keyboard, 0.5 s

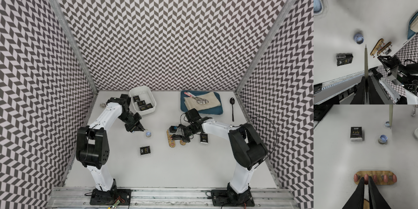R 95 826 404, -71 70 -6, -12 -3 99, 10. L -87 749 423, 60 79 -10, 71 -47 52, 8. Camera 884, -1 78 63, 100 1 0

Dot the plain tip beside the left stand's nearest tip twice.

R> d1 f15 w1 k2 l1 x4 L> x8
